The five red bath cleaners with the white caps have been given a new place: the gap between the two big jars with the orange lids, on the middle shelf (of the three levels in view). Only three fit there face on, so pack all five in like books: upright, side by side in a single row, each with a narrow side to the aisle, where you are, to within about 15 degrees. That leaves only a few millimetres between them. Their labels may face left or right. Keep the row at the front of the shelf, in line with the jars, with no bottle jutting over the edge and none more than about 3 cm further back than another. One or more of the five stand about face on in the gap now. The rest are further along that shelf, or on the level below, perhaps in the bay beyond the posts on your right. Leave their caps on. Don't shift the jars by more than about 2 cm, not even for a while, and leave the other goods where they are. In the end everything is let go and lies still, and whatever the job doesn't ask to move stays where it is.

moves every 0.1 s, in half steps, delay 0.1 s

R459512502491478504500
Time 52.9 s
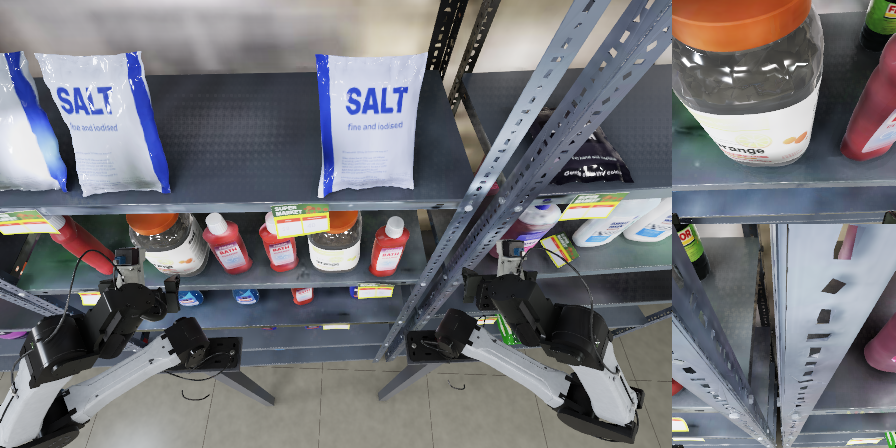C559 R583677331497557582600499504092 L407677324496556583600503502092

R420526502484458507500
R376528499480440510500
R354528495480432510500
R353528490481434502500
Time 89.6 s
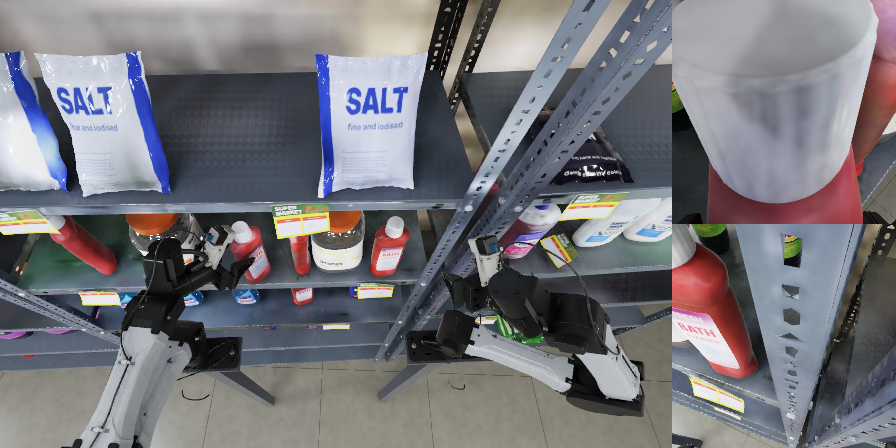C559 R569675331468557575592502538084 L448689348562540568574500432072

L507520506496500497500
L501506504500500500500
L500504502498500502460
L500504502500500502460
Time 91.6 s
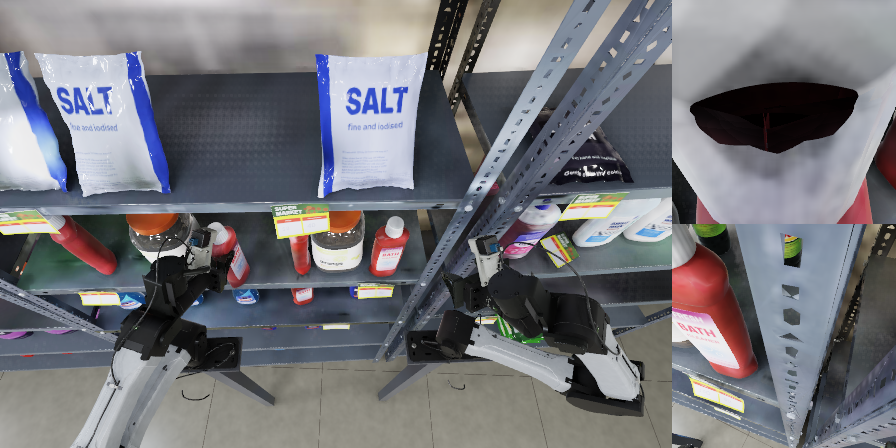C559 R569675331468557575592502538084 L435690347529540587595499469044

L431430508522450490490
L438430514520452490490
L449436522518456491490
L458436528518462491490
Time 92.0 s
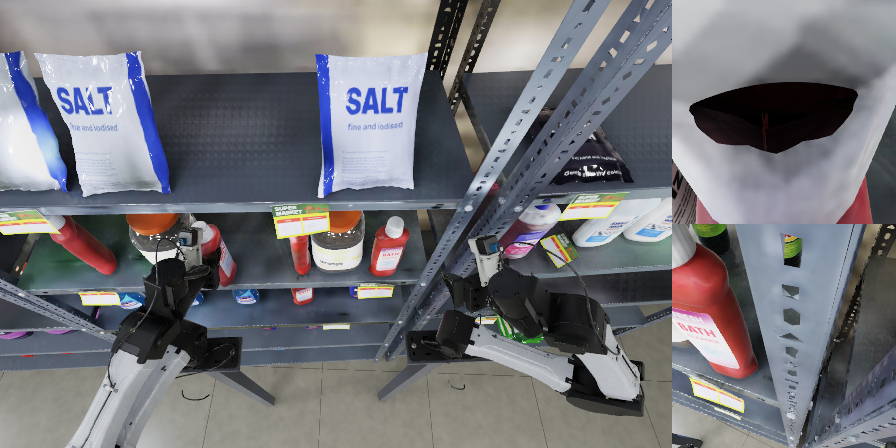C559 R569675331468557575592502538084 L427690348508541591600499492044

L471442531518474493490
L480448529518484493490
L485452525517490495490
L485458523515492497490
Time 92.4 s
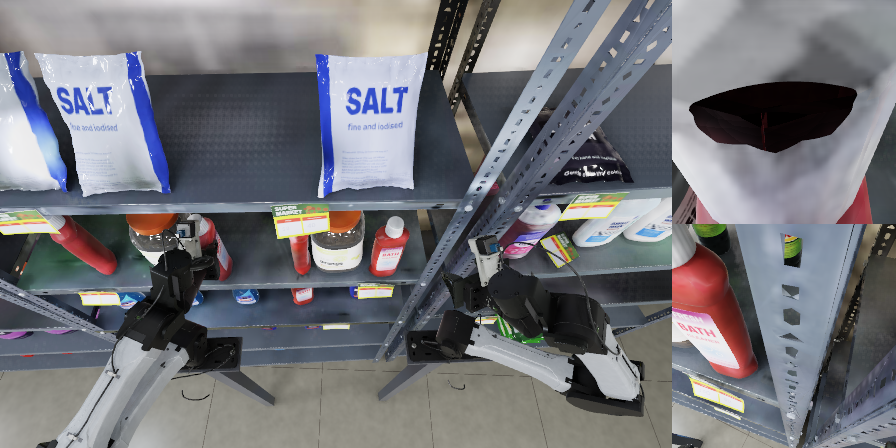C559 R569675331468557575592502538084 L424689353499540592600499501044

L491462516513496498490
L496462509513498498490
L499460506515500497490
L499456506517500497490
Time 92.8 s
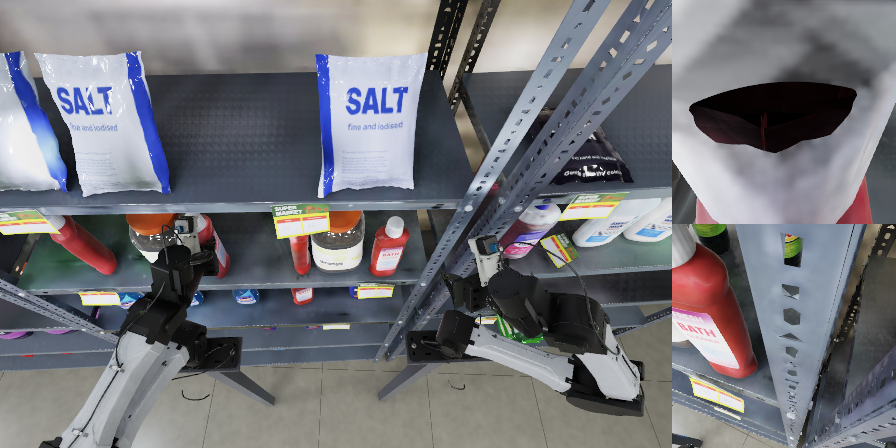C559 R569675331468558575592502538084 L423690354497542591600499503044

L499456506517500497490
L499456506517500497490
L497458505517500497490
L497456505517498497490
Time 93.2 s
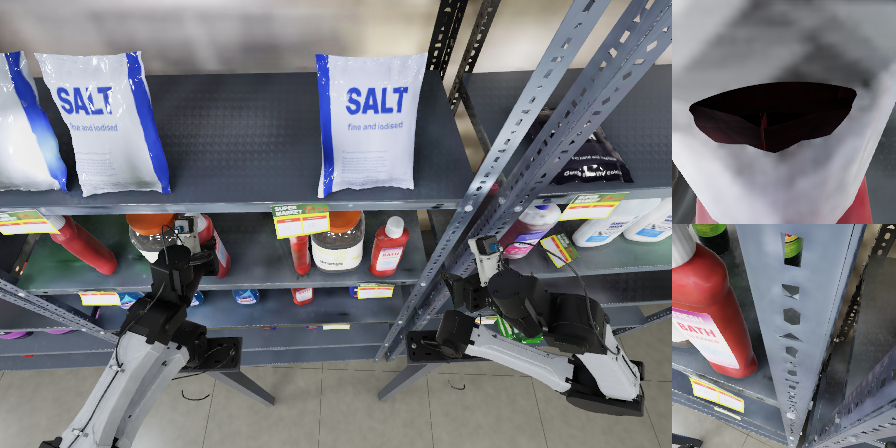C559 R569675331468558575592502538084 L423690354498541591600499503044

L497458505517498497490
L497458505517498497490
L497458505517498497490
L493464503518498502490
L488470500520498504490
L490492500509498506490
L492508500499498504490
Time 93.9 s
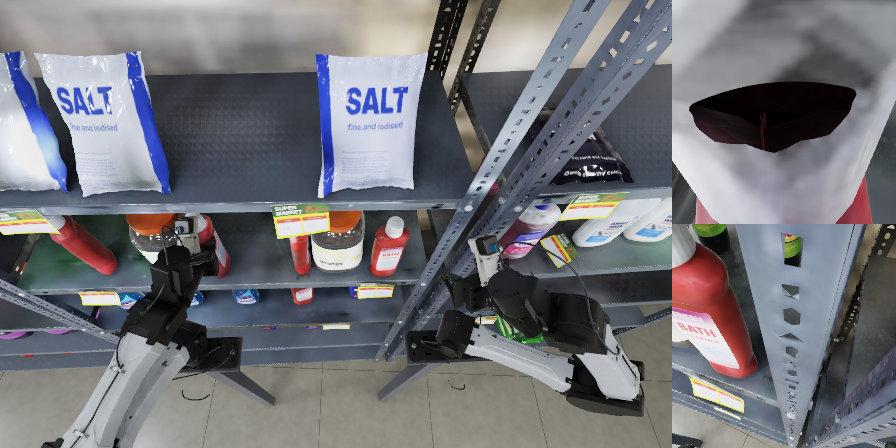C559 R569675331468558575592502538084 L423690354498540591600500503044

L493502503500498502514
L493500503500498502508
L496500501502498502506
hold
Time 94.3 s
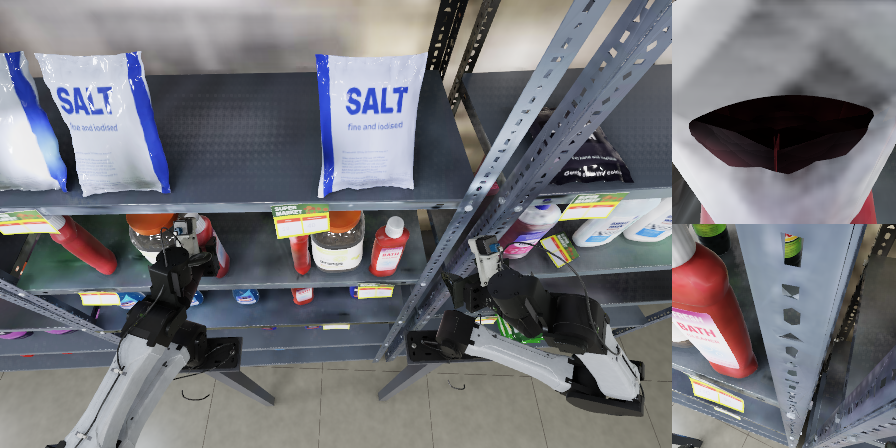C559 R569675331468558575592502538084 L422690354497540592600500503053

hold
L494500501
L494500501
R476522499491494496500 L491494484500494500500
R450544496479488494500 L486486467501488496500
R420562494469484490500 L486478450497484493500
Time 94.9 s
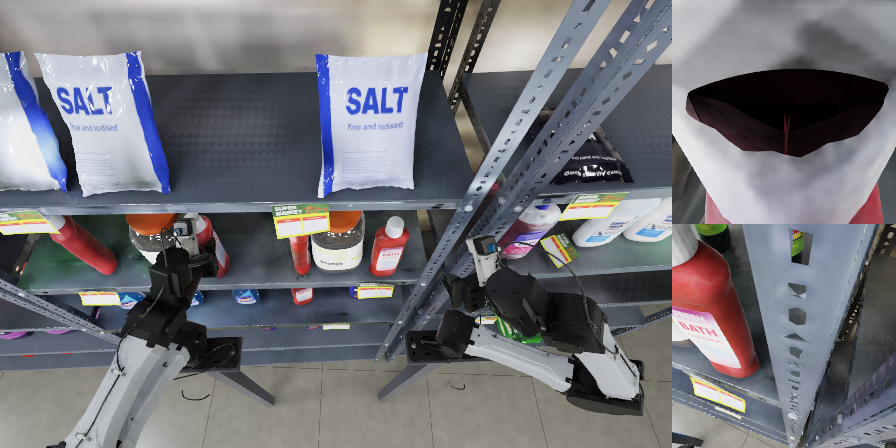C559 R566678331466560573591502541084 L422692351496543590600501504052

R399568494464484487500 L485464444500480488500
R391574496466490485500 L484466448496478489500
R388576498473496484500 L483472454494476491500
R392576498482506486500 L486478471497480495500
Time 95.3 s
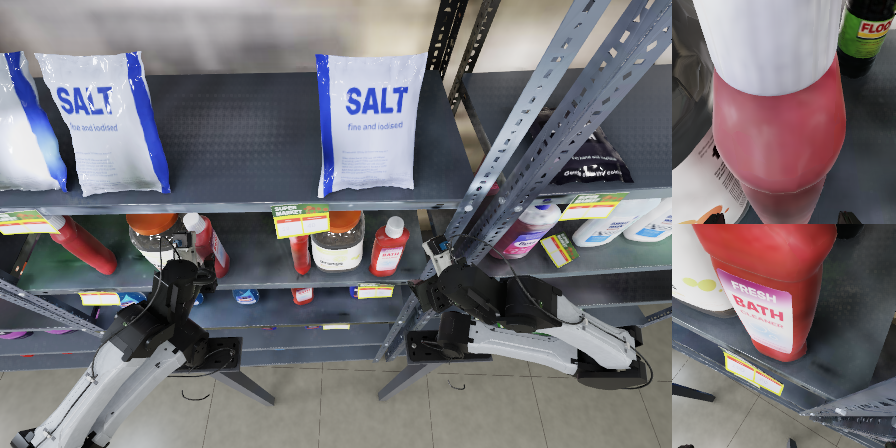C559 R547688331465573559586501550084 L423690341496552586600502503052

R394578499491510486500 L489484483498484498500
R398580498500514488500 L487484495505484497500
R404582501508516489500 L491482502507488495500
R412582500514518493500 L491482504507490495500
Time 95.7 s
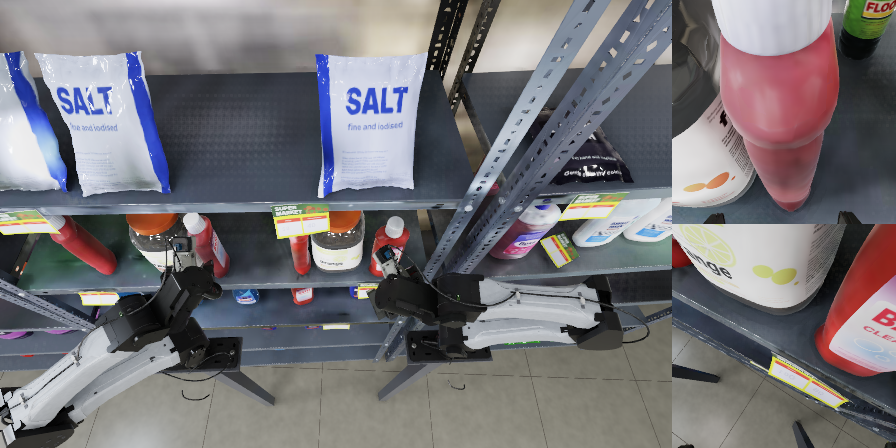C559 R528700330469577555586498551084 L423690339494554584600502506052

R416582501519518496500 L491486502504494499500
R410576502522518502500 L493486503
R402568502525518509500 L494488501
R414576503529518510500 L496488501
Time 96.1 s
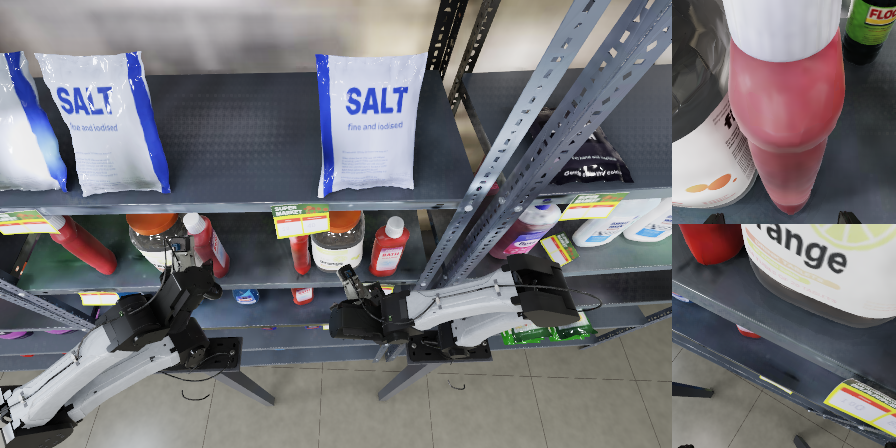C559 R508718328473573563588492547084 L423690339493553585600501507052

R418578504530516512500 L494488501
R431586508530516512500 L493488503
R438594512532516513500 L493488503
R450604514532514513505 L496488501
